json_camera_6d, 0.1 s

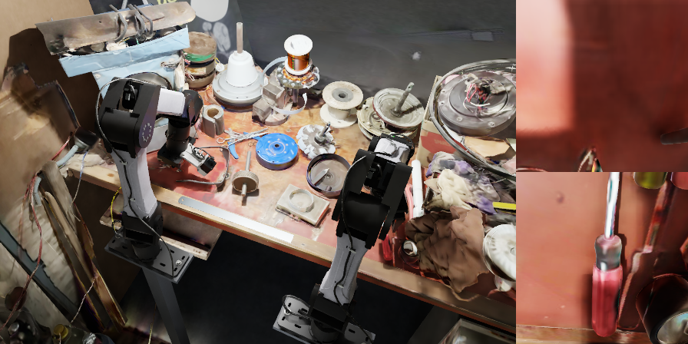R 306 136 1100, 19 76 62, 98 -11 -17, 41. L -236 -17 1284, -21 59 78, -38 68 -62, 6. Camera 999, 0 -64 -77
{"right": {"position": [0.306, 0.136, 1.100], "rotation": [0.061, -0.638, 0.768, 0.980, -0.106, -0.166], "gripper": 0.041}, "left": {"position": [-0.236, -0.017, 1.284], "rotation": [0.901, 0.425, -0.086, -0.382, 0.683, -0.622], "gripper": 0.006}}

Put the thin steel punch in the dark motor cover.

{"right": {"position": [0.307, 0.136, 1.100], "rotation": [0.061, -0.639, 0.767, 0.980, -0.106, -0.166], "gripper": 0.042}, "left": {"position": [-0.217, -0.062, 1.233], "rotation": [0.947, 0.316, -0.063, -0.288, 0.743, -0.604], "gripper": 0.000}}
